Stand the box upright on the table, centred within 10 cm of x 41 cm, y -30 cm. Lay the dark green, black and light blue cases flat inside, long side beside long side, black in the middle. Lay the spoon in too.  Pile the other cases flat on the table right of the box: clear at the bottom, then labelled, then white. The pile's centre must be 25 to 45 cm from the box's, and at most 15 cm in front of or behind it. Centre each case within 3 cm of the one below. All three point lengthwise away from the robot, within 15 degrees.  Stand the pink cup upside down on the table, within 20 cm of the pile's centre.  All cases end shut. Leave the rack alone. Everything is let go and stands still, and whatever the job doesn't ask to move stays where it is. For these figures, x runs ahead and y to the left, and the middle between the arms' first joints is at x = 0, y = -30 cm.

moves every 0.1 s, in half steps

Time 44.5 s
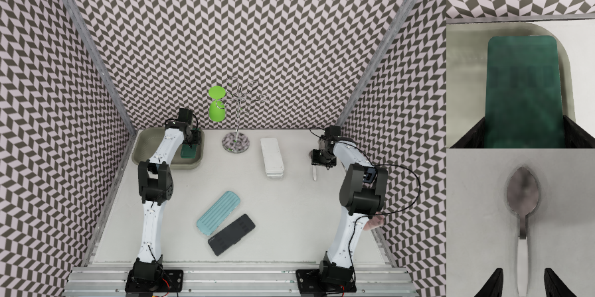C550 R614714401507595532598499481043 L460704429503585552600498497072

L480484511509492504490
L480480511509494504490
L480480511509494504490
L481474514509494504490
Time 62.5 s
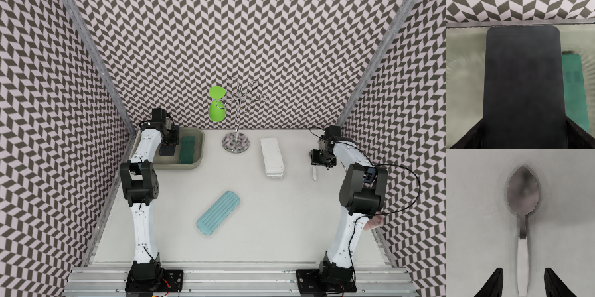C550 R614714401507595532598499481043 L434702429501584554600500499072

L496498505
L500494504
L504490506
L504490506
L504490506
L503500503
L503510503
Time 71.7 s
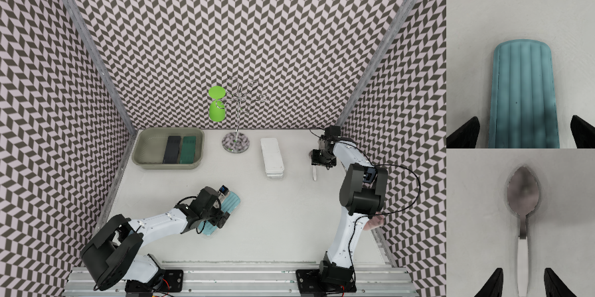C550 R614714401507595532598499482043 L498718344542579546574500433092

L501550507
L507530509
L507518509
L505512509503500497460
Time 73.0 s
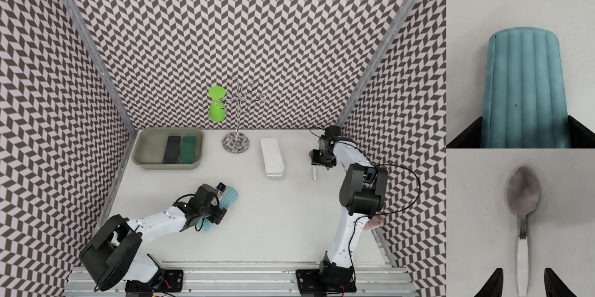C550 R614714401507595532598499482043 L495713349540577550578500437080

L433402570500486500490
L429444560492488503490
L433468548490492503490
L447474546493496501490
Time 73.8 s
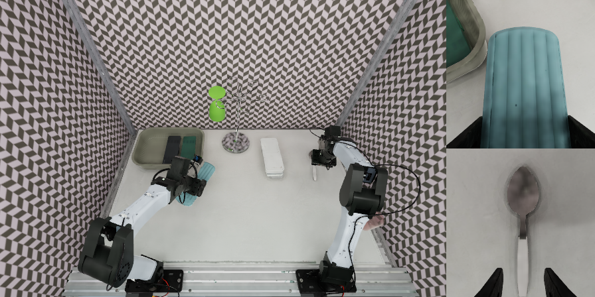C550 R614714401507595532598499482043 L472700369528578556589501454080

L450480564499494497490
L450482564499494497490
L449484568500494496490
L449486568500492496490
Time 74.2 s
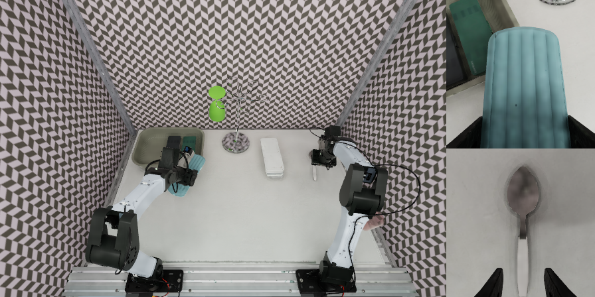C550 R614714401507595532598499482043 L462699379523579557592501461080

L449488568500492496490
L449488568500492496490
L446488569501492496490
L446488569501492496490
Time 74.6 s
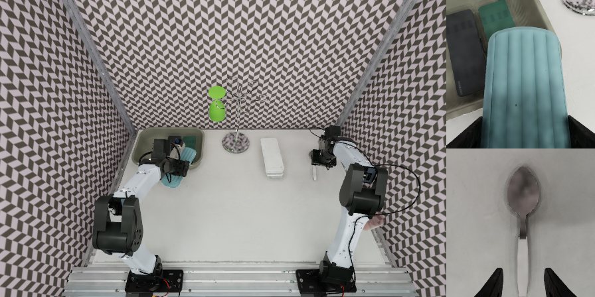C550 R614714401507595532598499482043 L453699388519579559595501468080

L446490571501492496490
L446492571500492496490
L444494570500490496490
L443494567500490496490
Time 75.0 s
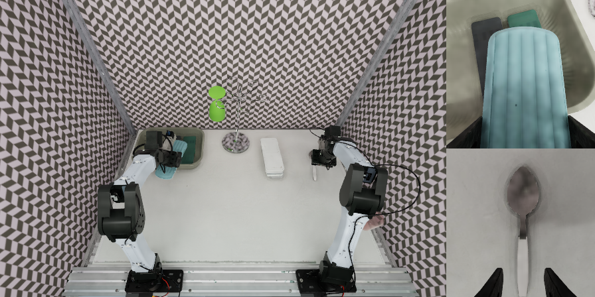C550 R614714401507595532598499482043 L441698401513579560597501477080

L443496567500490496490
L443496567500490496490
L441498567500488496490
L439500566500488496490
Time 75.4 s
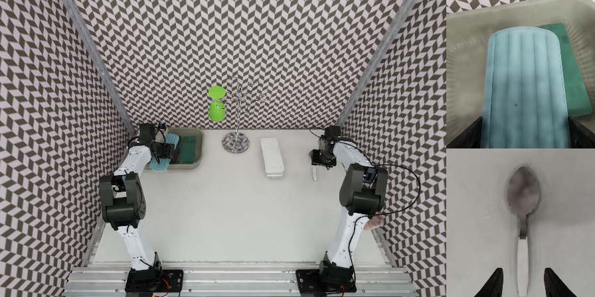C550 R614714401507595532598499482043 L431698411508578562599502484080

L439500566500488496490
L437502565498486495490
L439504561498486495490
L444506553498486495490
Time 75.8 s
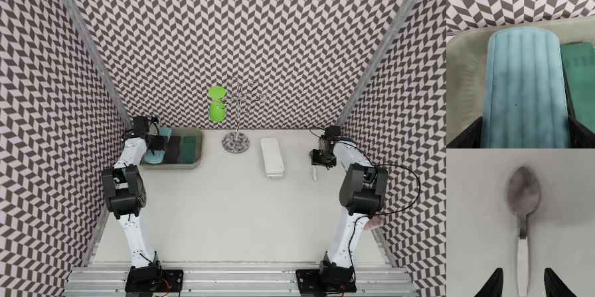C550 R614714401507595532598499482043 L421698422504577563600501491080

L454508540497488497490
L461508532495490496490
L467508528497492497490
L471508525497492497490
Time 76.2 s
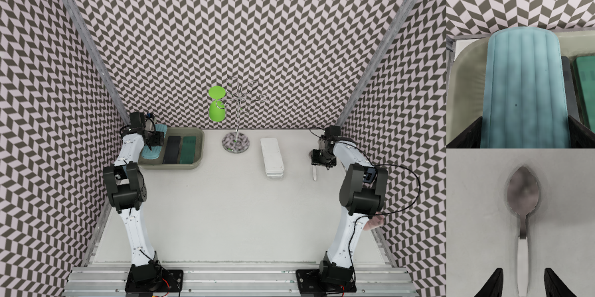C550 R614714401507595532598499482043 L416698427502577563600501496080

L474510517497492497490
L476512516497494497490
L479512515497494497490
L479512515499494497490
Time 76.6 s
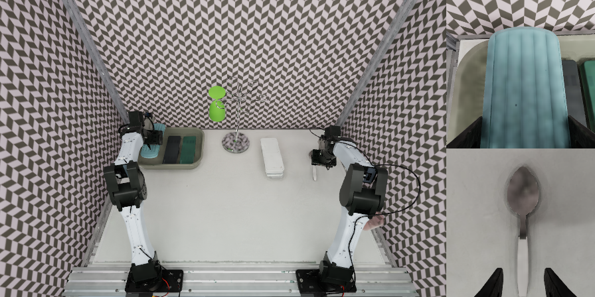C550 R614714401507595532598499482043 L414699429501578563600500498080

L482510512
L485514509
L488518508
L488514508
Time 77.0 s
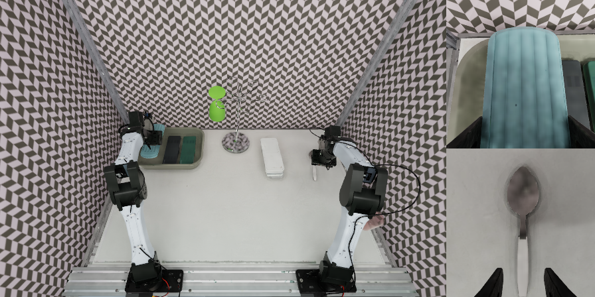C550 R614714401507595532598499482043 L413700430500578562600500499080

L488514508
L488514508
L488514508
L488514508
L488514508
L488514508
L490514509
L490514509
L491512507
L493506508
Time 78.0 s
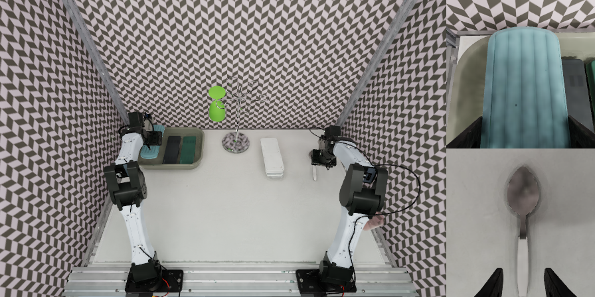C550 R614714401507595532598499482043 L413701430500579562600500500080

L493502508
L493504508
L493504508
L494504509
L494504509
L494504509
L494504509
L494504509
L495502507
L495496507
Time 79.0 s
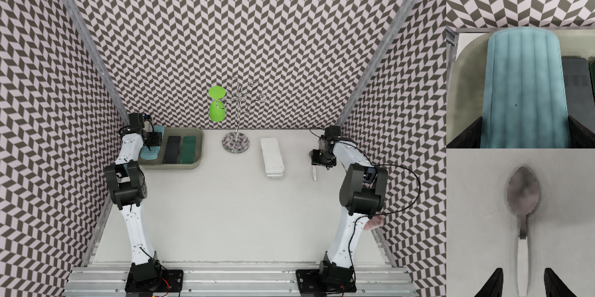C550 R614714401507595532598499482043 L412703430500579561600500500080

L498488506
L500486506
L501488507
L502488505
L501494507
L501502507
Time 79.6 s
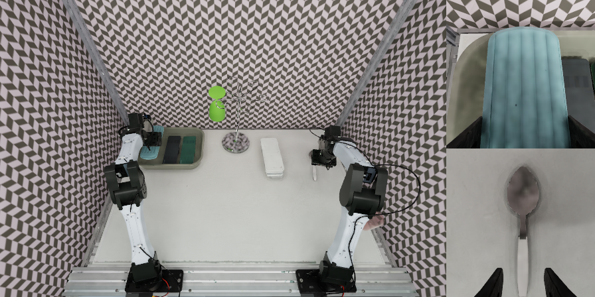C550 R614714401507595532598499482043 L412703430500579562600500501080

L501530507
L502560505
L504580501
L504584500
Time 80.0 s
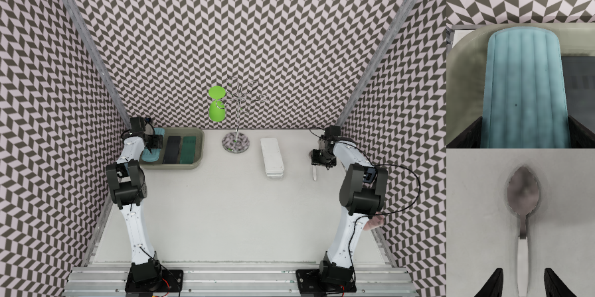C550 R614714401507595532598499482043 L412711431500579562600500501080

L504564501
L503542503
L502526505
L502520505
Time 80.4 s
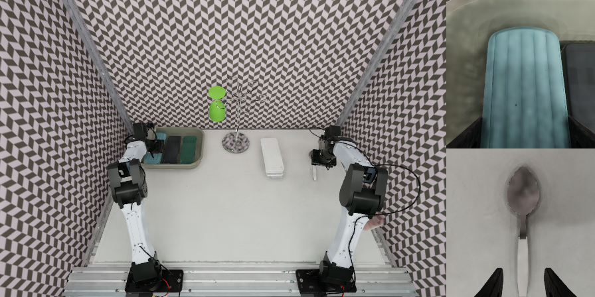C550 R614714401507595532598499482043 L412717431500579562600500501080

L504518501500500500514
L504516500500500500506
L503516497498500499505
L505518493
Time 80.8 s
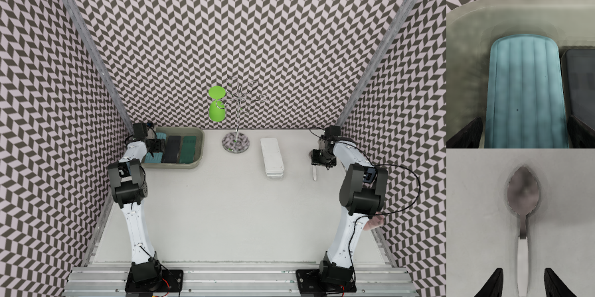C550 R614714401507595532598499482043 L411717432499577564600500501086

L506520490494502498500
L507522488494502498500
L507522488493502497500
L505518487493502497500
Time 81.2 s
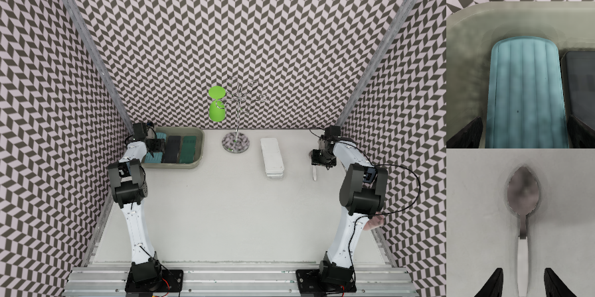C550 R614714401507595532598499482043 L411717433499576565600500501086

L506512485493502497500
L506484485493502497500
L506456485493502497500
L517434479490512503500
L528418473488524508500
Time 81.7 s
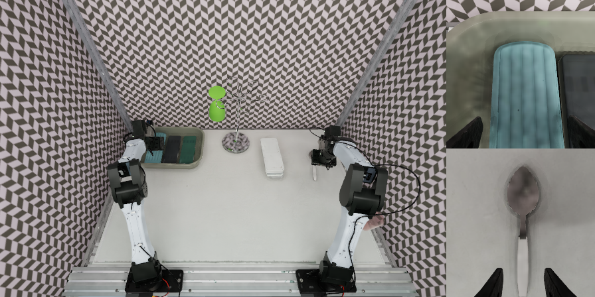C550 R614714401507595532598499482043 L411713433499577563600501500086

L545426458485538516500
L558432448482548519500
L566438443483554521466
L574440444483558521466
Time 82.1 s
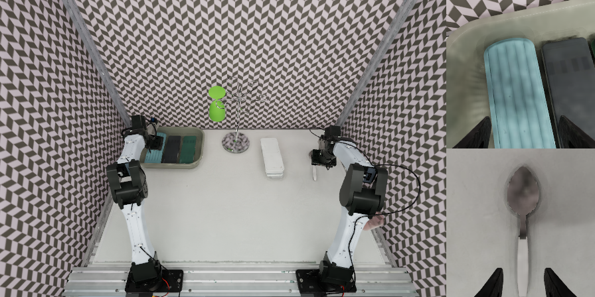C550 R614714401507595532598499482043 L415707428503582557598509482061

L575444442485560522483
L571446442485560522500
L567448441485560522500
L567448441485560522500
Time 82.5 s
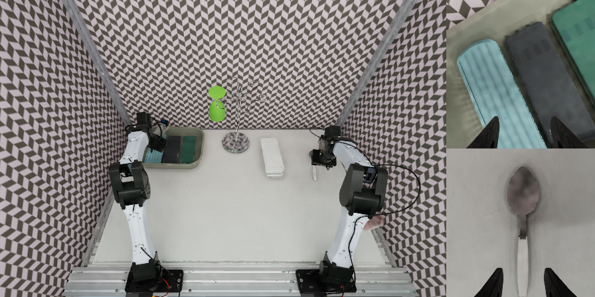C550 R614714401507595532598499482043 L424704423507587549588517456053

L568450439484562519500
L569452437483562521500
L567454436483560521500
L566462432483560521500
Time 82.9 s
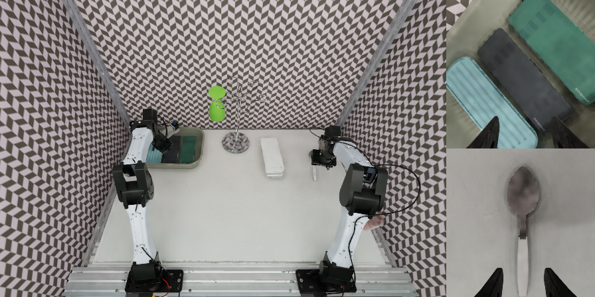C550 R614714401507595532598499482043 L433701418511591541570522432053

L561468430480558522500
L557468428481558525500
L554464431481558525500
L552468430481556525500
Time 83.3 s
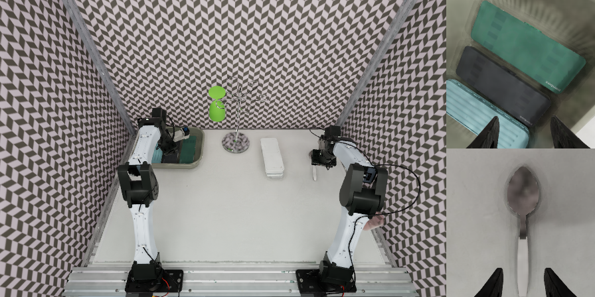C550 R614714401507595532598499482043 L441699412511594532547524415053

L552474430481556525500
L549486427479556526500
L534488438482542519500
L528490442482538517500
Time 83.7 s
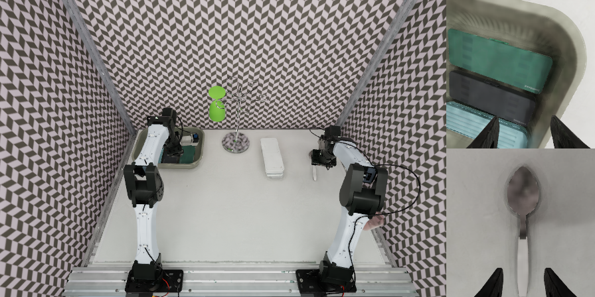C550 R614714401507595532598499482043 L449699407507597524523522405053

L524492447485534516500
L523496449485532516500
L522496451484528513500
L517502453485522509500
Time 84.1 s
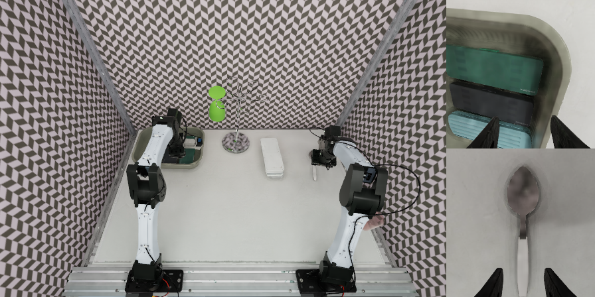C550 R614714401507595532598499482043 L452700405504597522510522403053

L510508454486516507500
L506512459487510506500
L507508462490510504500
L510498470493510501500
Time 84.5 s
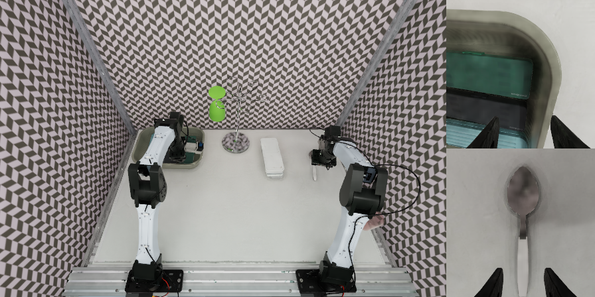C550 R614714401507595532598499482043 L452704403503598518506518402053

L510496470495508502500
L509488471495508502500
L508484471495506502500
L508478471496506500500
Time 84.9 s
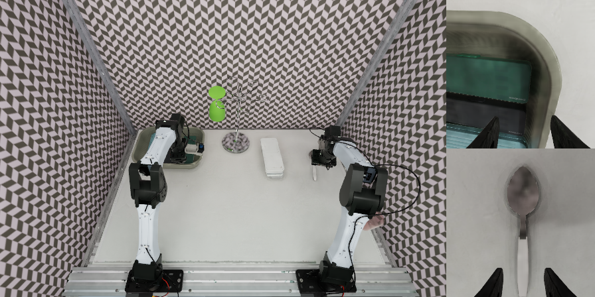C550 R614714401507595532598499482043 L452706403502598517505517402053

L508478471496506500500
L508478469496506500500
L506478468494506500500
L506478468494506500500
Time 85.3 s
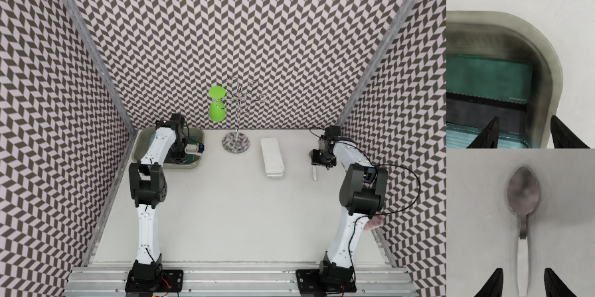C550 R614714401507595532598499482043 L452706403502598518504518402053

L506476468494506500500
L506476468494506500500
L508476469494504500500
L508476469494504500500
L508476471494504500500
L508476471496506500500
L510484463496510500500
L511492457496514500500
L512510455494514500500
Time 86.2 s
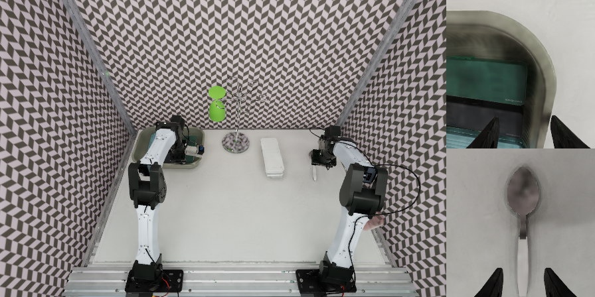C550 R614714401507595532598499482043 L452708401502599516502516401053

L513520462496512500500
L513522473498510499500
L513518477498508499500
L512504481501508498500
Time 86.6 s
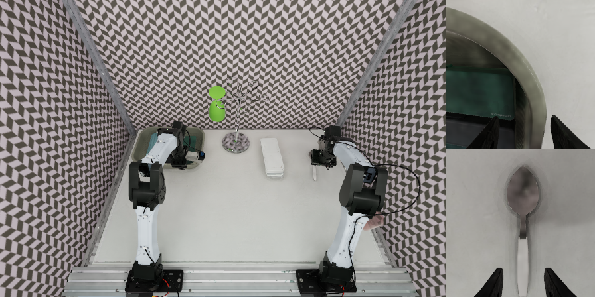C550 R614714401507595532598499482043 L453715399502599515500516401053

L510496480501506498500
L509490478498506499460
L510482476496506499460
L510478476496506499468
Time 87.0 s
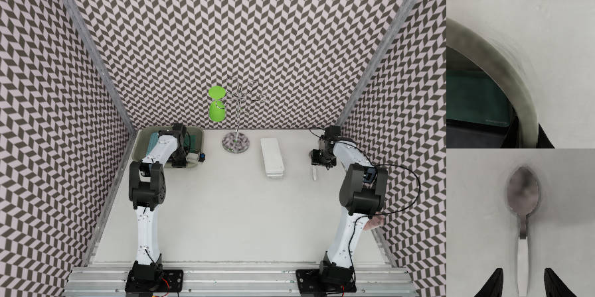C550 R614714401507595532598499482043 L453717400502599516499516401012

L509478478496506499487
L510478476496506499491
L508478475496506499491
L508478475496506499491
L516456470496506499491
L522434466496504499491
L538434448496504499491
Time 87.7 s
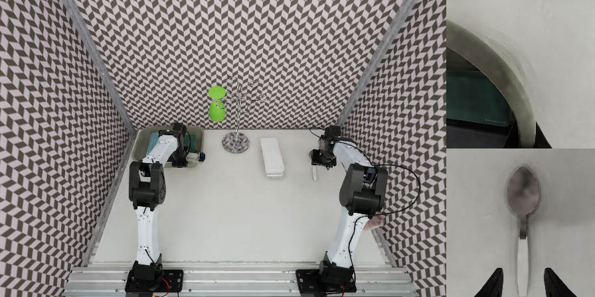C550 R614714401507595532598499482043 L453716400502599517500517401010

L551436432
L560446416496504499492
L560450416
L554454425
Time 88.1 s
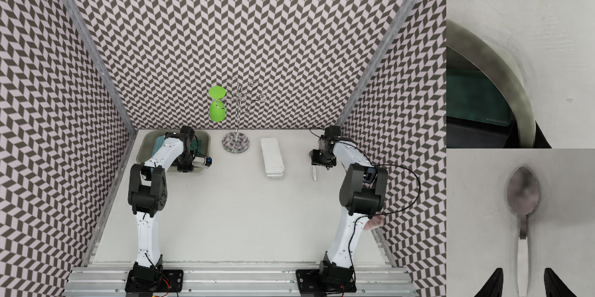C550 R614714401507595532598499482043 L462713390502599514497514401010

L551460432
L551462438
L553462439
L554460440
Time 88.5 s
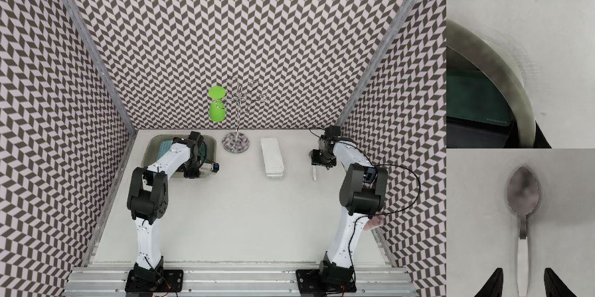C550 R614714401507595532598499482043 L470713382502599513498513401010

L554462440503498499492
L554462442
L553462444505496498492
L553462444505496498492
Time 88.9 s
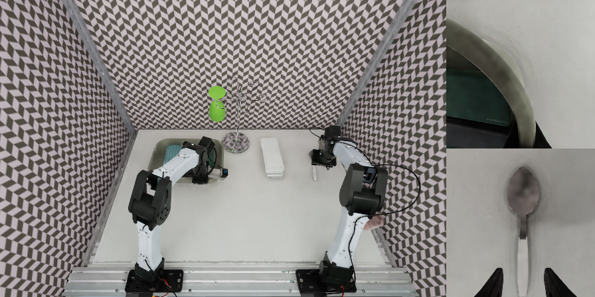C550 R614714401507595532598499482043 L479713374502599513498513401010

L553462444505496498492
L555462449505496498492
L554462451504496500492
L554462453504496500492
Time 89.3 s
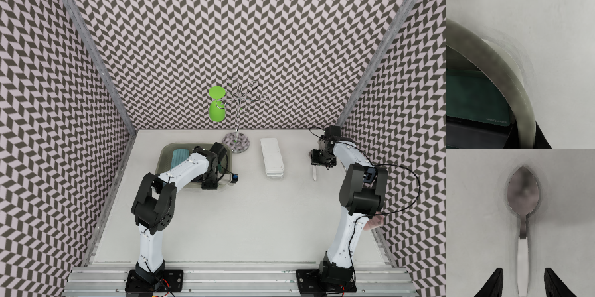C550 R614714401507595532598499482043 L490713368502599513498513401010

L554462453504496500492
L553462454504496500492
L553464459504496500492
L554464462504496500492
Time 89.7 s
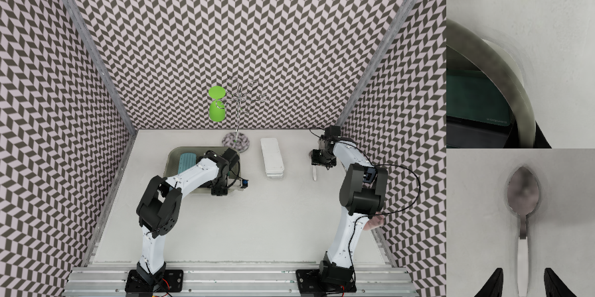C550 R614714401507595532598499482043 L499712361503599513499513401010

L557464467504496500492
L559468472506496502492
L557476476505496504492
L555480477505496504492
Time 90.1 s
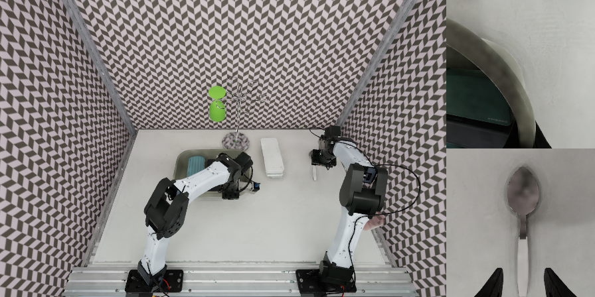C550 R614714401507595532598499482043 L511711357505599514500514401010

L548484476504496506492
L531482482504496506492
L524486484502496505492
L519488486502496505492
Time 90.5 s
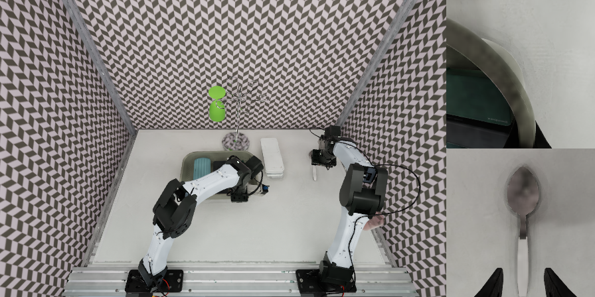C550 R614714401507595532598499482043 L518711355504599515501515401010

L519490486502498505492
L514490486
L510492485
L506496485
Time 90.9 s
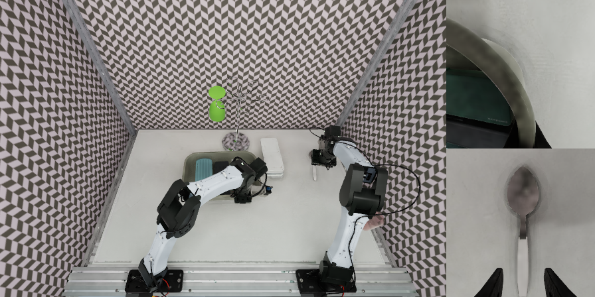C550 R614714401507595532598499482043 L520713354503599516502516401010

L506498485
L508498486
L508502486
L505506487
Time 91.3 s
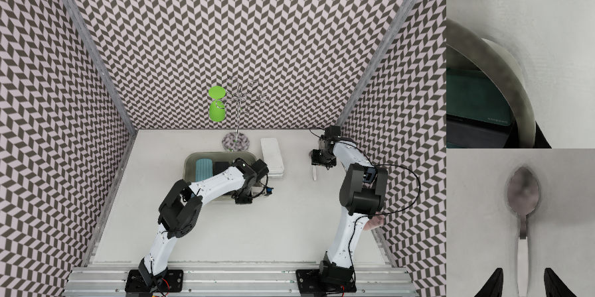C550 R614714401507595532598499482043 L521714355501599517503517401010

L505502487
L503500486
L502502486
L500502485
L500502483
L500502483
L500502483
L500502483497504503492
L500502483497504503492
L500502485497504503492
L500500483497504503492
L500500483497504503492
L500500483497504503492
L500500485497504503492
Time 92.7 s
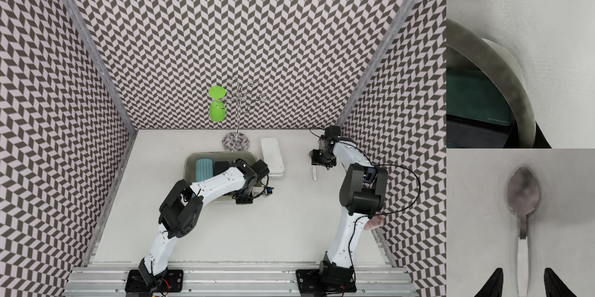C550 R614714401507595532598499482043 L521714355501598518503518402010

L500498483496504500492
L500498485
R501518507 L500498485
R503536514 L500498485
R503550514 L500498485
R502562512 L500498485
R500562504 L500498485
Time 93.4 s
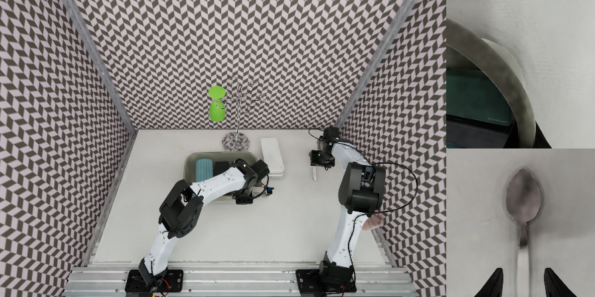C550 R615719403507594533598499482043 L522714355501598518503518402010

R501558503 L500498485
R501548503 L499498487
R500542500 L498498488
R500534500497502501460 L497496490496502500534
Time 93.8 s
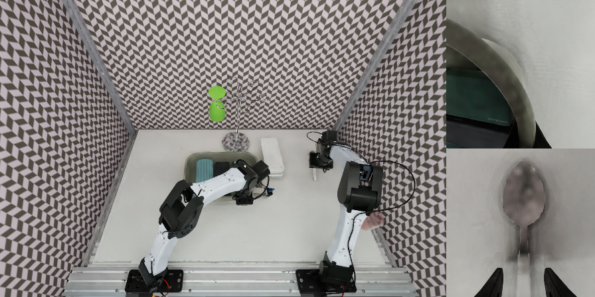C550 R615723403507594533598499482032 L522714354501598517502517402014

R499530497497500501460 L497496490496502500534
R501526498497500501481 L496496494497500501523
R499526497497500501488 L492496503
R499526497497500501488 L488496508
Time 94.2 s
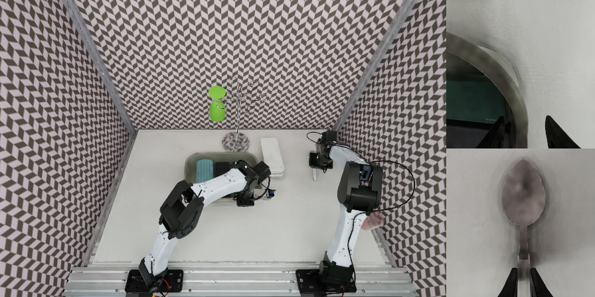C550 R615723403507594533598499481014 L523715352504599515501514401042

R500526496497500501488 L486496507505498504500
R500502496 L485482509505498504500
R498480495 L485470509505498504500
R484440491 L480428511505496504500
R470398490 L475386514506492502500
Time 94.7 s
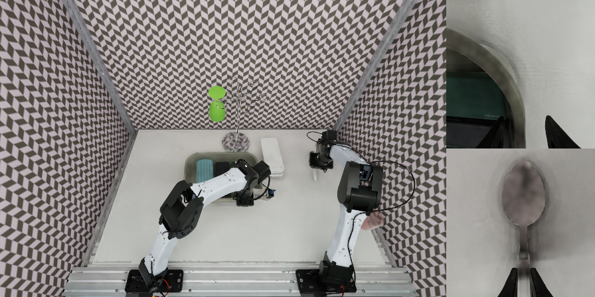C550 R614722402506595531598499482014 L523711352503599514501514401042

R450384491500498500490 L449386518506486502500
R436382487504496501490 L417410514505478504500
R433398479 L392442510501472509500
R431422472500498500490 L382472515500468511500
